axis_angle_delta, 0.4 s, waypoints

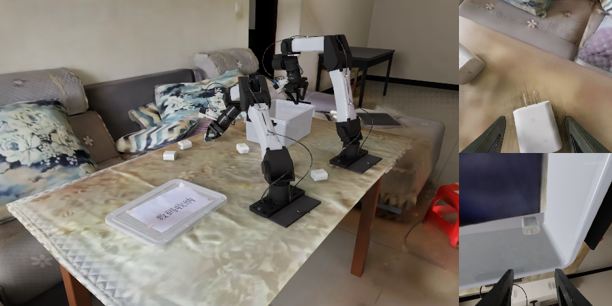R 310 -324 166, -18 -20 -96, 11 -98 18, 51. L 542 15 21, 56 33 -76, 50 -87 -1, 71. Camera -533 988 553, 64 -66 -39, -71 -70 0

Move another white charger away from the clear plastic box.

right position: 0.0 0.0 0.0; rotation: 0.09 0.97 0.22 0.1; gripper: 5.0
left position: 0.0 0.0 -0.2; rotation: -0.37 0.84 -0.39 0.6; gripper: 7.2
